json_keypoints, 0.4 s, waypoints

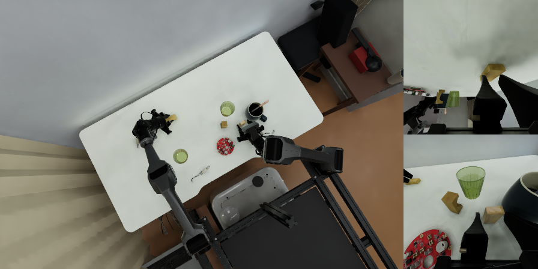R 319 -138 38, 84 -2 -54, -6 -100 -5, 54. L 535 178 26, 9 -57 -81, 99 13 2, 28. Camera 225 162 1258, 13 -7 -99, -50 -87 0
{"right": {"points": [218.7, -135.2, 102.8, 321.6, -101.2, 39.4, 317.2, -174.6, 35.6]}, "left": {"points": [523.8, 246.7, 123.8, 559.0, 180.8, 26.8, 511.3, 174.6, 25.7]}}

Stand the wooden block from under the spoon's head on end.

{"right": {"points": [208.8, -137.1, 129.2, 307.1, -97.6, 61.4, 306.0, -172.6, 57.8]}, "left": {"points": [512.1, 249.0, 147.0, 534.5, 183.4, 48.5, 514.7, 180.8, 47.8]}}
